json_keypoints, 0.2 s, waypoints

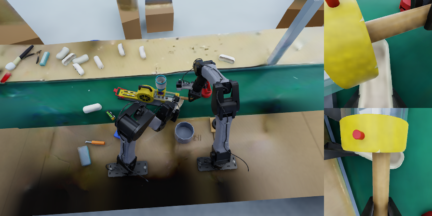R 365 -137 60, -15 28 -95, 95 -24 -22, 18. L 333 -46 6, 65 -48 -59, -59 -80 0, 35. Camera -193 49 982, 48 -1 -88, -6 -100 -2
{"right": {"points": [382.8, -170.3, 173.4, 347.3, -132.1, 63.6, 383.0, -141.3, 55.4]}, "left": {"points": [255.3, 11.5, 77.0, 316.3, -68.4, 5.8, 349.2, -23.9, 5.6]}}

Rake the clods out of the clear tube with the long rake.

{"right": {"points": [379.7, -179.6, 172.6, 351.9, -144.3, 60.9, 370.8, -149.1, 56.5]}, "left": {"points": [255.4, 11.6, 77.0, 326.9, -54.2, 5.8, 338.8, -38.1, 5.7]}}
